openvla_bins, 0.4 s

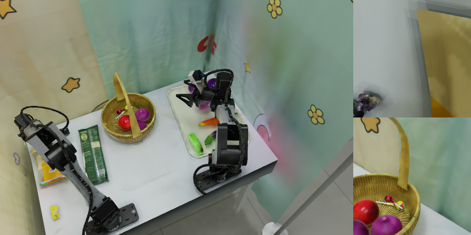R 25 -118 1223, -91 -24 34, 39 -75 54, 80. L -583 123 1332, -16 29 94, 44 88 -20, 0. Camera 1164, -1 -59 -81

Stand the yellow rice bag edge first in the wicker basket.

128 128 128 128 128 128 216 127 124 125 129 128 128 0
